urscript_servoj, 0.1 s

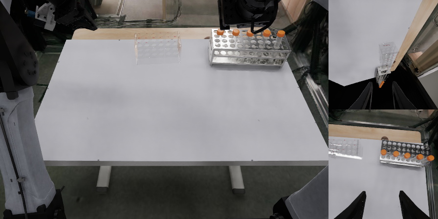R joints 12 95 92 -53 8 6, 424 -161 235, 58 -1 -81, 5 -100 5, 59. L joints 6 128 135 -81 28 -90, 486 197 202, 28 -45 -85, 96 9 27, 35. Camera -60 9 559, 59 0 -81, 0 -100 0
servoj([0.2090, 1.6601, 1.6128, -0.9204, 0.1348, 0.0964]) # right
rq_move(97) # right
servoj([0.0980, 2.2416, 2.3566, -1.4159, 0.4962, -1.5696]) # left
rq_move(161) # left

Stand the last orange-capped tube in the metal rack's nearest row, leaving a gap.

servoj([0.2211, 1.6229, 1.5883, -0.9353, 0.1501, 0.1181]) # right
rq_move(94) # right
rq_move(159) # left
